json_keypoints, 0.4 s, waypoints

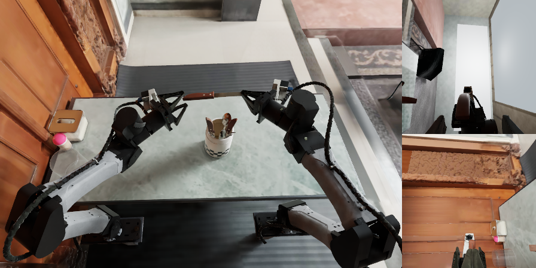R 332 -151 348, 74 67 -11, -3 -12 -99, 2. L 322 43 335, 62 -78 9, 1 13 99, 56. Camera -132 10 892, 51 -3 -86, -4 -100 1
{"right": {"points": [243.6, -230.6, 361.0, 332.6, -149.5, 359.0, 331.9, -152.1, 337.4]}, "left": {"points": [247.0, 136.1, 323.5, 322.3, 47.9, 372.4, 321.3, 38.0, 297.1]}}

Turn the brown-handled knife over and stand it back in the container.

{"right": {"points": [242.3, -229.7, 364.8, 331.3, -148.7, 364.4, 331.2, -151.1, 344.5]}, "left": {"points": [246.0, 136.7, 320.7, 319.8, 47.8, 370.6, 320.0, 38.1, 295.4]}}
